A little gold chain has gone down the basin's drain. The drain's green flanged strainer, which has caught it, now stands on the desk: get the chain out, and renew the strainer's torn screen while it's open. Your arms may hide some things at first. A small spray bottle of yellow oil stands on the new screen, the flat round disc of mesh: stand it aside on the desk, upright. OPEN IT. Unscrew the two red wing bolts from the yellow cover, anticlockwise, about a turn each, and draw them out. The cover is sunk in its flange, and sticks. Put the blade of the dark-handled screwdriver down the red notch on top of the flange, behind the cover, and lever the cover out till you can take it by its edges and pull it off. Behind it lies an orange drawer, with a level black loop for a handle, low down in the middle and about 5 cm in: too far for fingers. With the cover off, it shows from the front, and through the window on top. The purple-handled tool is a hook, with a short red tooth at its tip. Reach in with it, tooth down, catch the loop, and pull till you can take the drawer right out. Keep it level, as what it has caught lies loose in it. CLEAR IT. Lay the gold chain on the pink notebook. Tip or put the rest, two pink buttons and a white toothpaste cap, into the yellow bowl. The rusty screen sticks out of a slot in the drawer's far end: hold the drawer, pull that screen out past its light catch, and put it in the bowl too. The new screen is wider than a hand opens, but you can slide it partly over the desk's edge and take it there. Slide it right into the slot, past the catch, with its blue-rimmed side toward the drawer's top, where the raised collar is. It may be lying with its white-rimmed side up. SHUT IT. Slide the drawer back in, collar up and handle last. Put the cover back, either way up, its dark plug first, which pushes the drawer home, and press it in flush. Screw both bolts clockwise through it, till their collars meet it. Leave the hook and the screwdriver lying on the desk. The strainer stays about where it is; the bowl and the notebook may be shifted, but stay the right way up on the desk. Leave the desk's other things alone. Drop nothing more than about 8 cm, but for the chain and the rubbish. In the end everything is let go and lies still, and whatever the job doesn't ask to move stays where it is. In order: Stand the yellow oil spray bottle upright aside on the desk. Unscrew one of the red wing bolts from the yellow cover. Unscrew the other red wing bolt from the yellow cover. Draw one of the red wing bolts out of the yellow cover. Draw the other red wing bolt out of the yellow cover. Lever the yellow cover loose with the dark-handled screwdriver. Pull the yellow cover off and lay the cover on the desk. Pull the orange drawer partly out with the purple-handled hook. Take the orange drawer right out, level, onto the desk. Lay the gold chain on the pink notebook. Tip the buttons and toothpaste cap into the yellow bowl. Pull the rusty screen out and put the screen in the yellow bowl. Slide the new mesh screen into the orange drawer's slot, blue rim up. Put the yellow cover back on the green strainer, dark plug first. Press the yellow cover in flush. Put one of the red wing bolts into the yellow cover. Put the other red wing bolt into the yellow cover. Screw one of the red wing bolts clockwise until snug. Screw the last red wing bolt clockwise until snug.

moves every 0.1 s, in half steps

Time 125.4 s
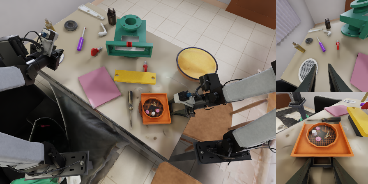C563 R540649307413550496493497600052 L420618360520543588588531465030

R504510469492500499490
R504512469492500499490
R504512469492500497490
R504512471490500497490
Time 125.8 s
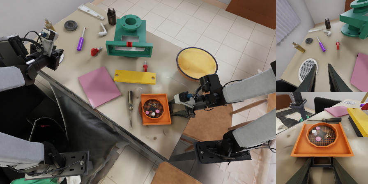C563 R540649305413549495493497600052 L420618360520543588588531465030

R505510477491500495490
R504510485495500495490
R505510489497500494528
R503508492497500496528
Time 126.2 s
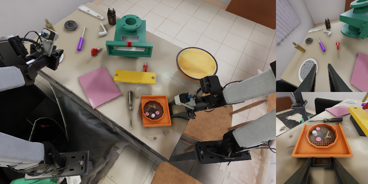C563 R540649304412548494493500600067 L420618360520543588588531465030

R503506494499500496523
R502506498
R502506500
R502506500
R502506500
R502506500
R502506500
R502506500
R502506500
R502506500
R502506500
R502506500
R502506500
R502506500
R502506500
R502506500
R502506500
R505480509505500495500
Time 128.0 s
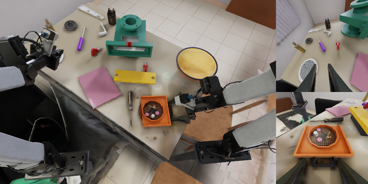C563 R541649303413548494493501600078 L420618360520543588588531465030

R507456519508500497500
R497424523512500496500
R482394531518500499500
R461400538518508498500
